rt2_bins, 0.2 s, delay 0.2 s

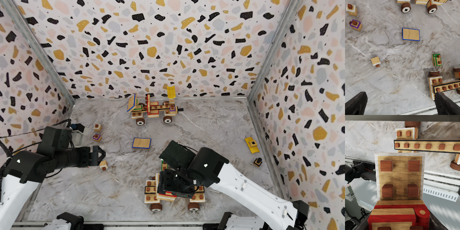R 91 -72 250, -4 45 -89, -2 -89 -45, 63. L 225 216 261, 52 -25 -81, -9 -97 24, 91. Camera -118 -107 907, 63 2 -77, 0 -100 -3

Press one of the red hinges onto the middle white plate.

0 146 134 142 174 115 119 195 131 99 144 76 122 118 5
